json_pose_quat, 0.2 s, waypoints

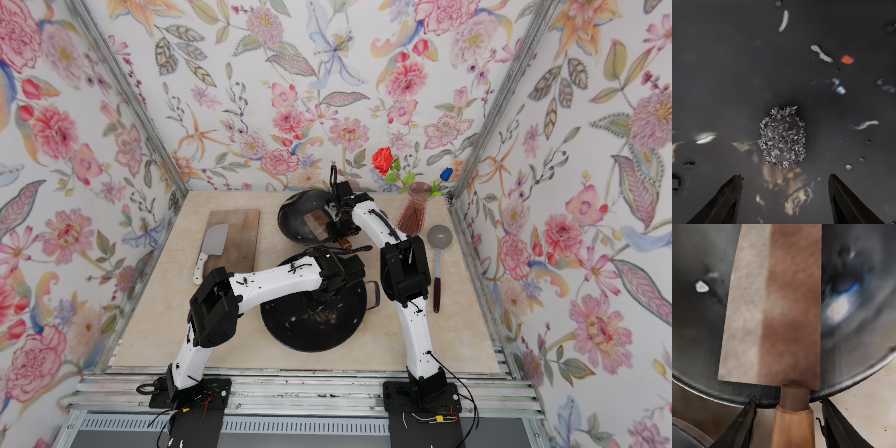R 473 -77 80, 24 25 -94, 48 -87 -11, 50. L 242 -18 81, 22 19 -96, 65 -76 0, 62. Camera -124 -72 875, 64 0 -77, 1 -100 1
{"right": {"position": [0.473, -0.077, 0.080], "rotation": [0.092, -0.956, -0.235, -0.148], "gripper": 0.050}, "left": {"position": [0.242, -0.018, 0.081], "rotation": [0.049, -0.929, -0.341, -0.137], "gripper": 0.062}}

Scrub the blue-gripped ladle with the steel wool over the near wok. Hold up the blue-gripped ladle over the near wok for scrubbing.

{"right": {"position": [0.460, -0.095, 0.114], "rotation": [0.087, -0.958, -0.231, -0.142]}, "left": {"position": [0.243, -0.018, 0.081]}}
